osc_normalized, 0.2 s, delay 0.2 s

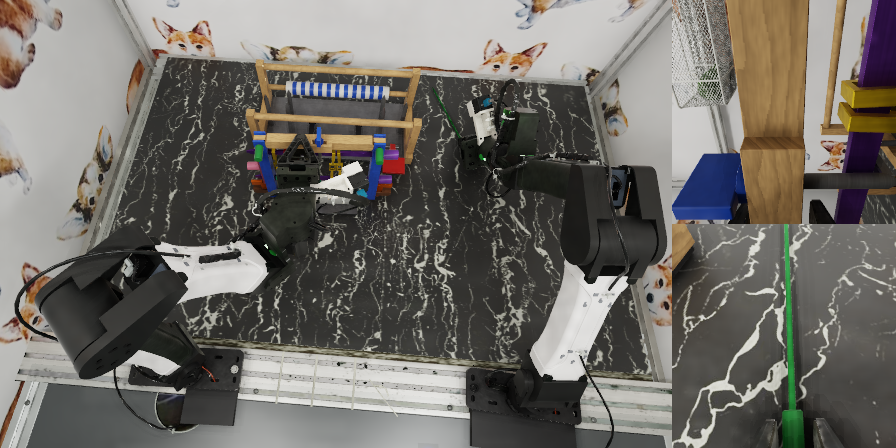R 542 -230 18, 70 29 -65, 38 -92 1, 20. L 369 123 210, 100 7 0, 0 0 -100, 30. Camera -33 35 801, 40 3 -92, 8 -100 1

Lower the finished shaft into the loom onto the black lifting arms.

[-0.003, 0.002, 0.000, 0.000, 0.000, 0.000, 1.00, -0.002, 0.000, -0.006, 0.010, 0.005, -0.004, 1.00]
